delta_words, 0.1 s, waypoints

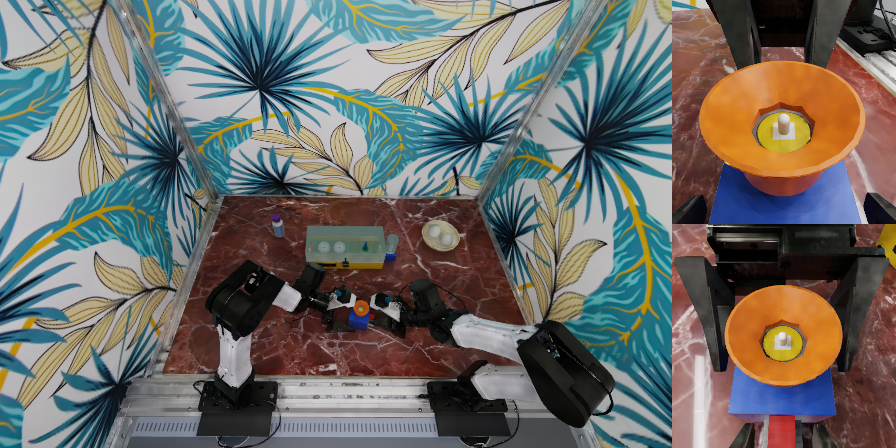R 126 831 304, -79 58 21, 25 0 97, 33. L 66 852 317, 91 35 -23, -24 0 -97, 90. Camera 889, 1 78 62, 100 -1 0

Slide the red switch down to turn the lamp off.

R near 1 tipaway 0 close 1 L right 1 up 1 tipaway 0 open 1
